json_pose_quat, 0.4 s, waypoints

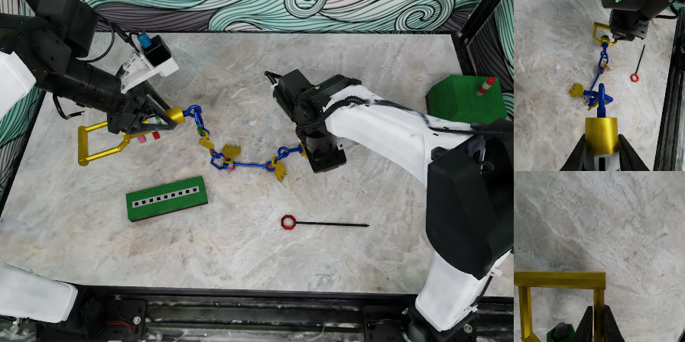R 327 -147 63, 17 -24 -96, -96 -27 -10, 9. L 315 151 230, 8 -68 -73, -90 -35 24, 28. Camera -2 -18 698, 42 3 -91, 2 -100 -2
{"right": {"position": [0.327, -0.147, 0.063], "rotation": [0.044, 0.784, -0.603, 0.140], "gripper": 0.009}, "left": {"position": [0.315, 0.151, 0.230], "rotation": [0.290, 0.791, -0.489, 0.227], "gripper": 0.028}}

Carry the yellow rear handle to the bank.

{"right": {"position": [0.338, -0.179, 0.144], "rotation": [0.038, 0.770, -0.616, 0.161], "gripper": 0.000}, "left": {"gripper": 0.000}}
